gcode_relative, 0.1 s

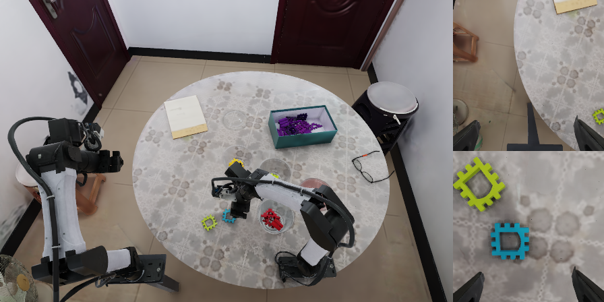R 222 -63 64, 5 28 -96, 99 -16 0, 87. L 271 356 319, 47 -1 -88, 2 -100 3, 92. Camera -136 -34 980, 56 0 -83, -2 -100 -2

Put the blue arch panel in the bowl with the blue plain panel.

T1 G91 G1 X-3.2 Y3.9 Z-7.1 A0.0 B0.0 C0.0 S88.9
